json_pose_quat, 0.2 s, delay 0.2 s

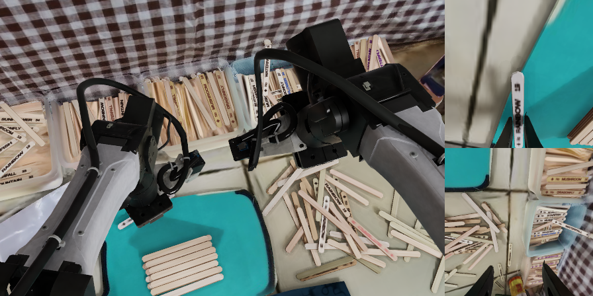R 415 -174 179, 36 3 -93, 93 9 36, 50. L 404 79 29, -1 2 -100, -93 -37 0, 10. Camera 147 6 758, 42 -10 -90, -22 -97 1
{"right": {"position": [0.415, -0.174, 0.179], "rotation": [0.125, 0.660, 0.728, 0.136], "gripper": 0.050}, "left": {"position": [0.404, 0.079, 0.029], "rotation": [0.007, -0.826, 0.563, 0.010], "gripper": 0.010}}

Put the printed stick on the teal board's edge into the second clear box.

{"left": {"position": [0.406, 0.080, 0.055], "rotation": [0.030, -0.810, 0.586, -0.009], "gripper": 0.008}}
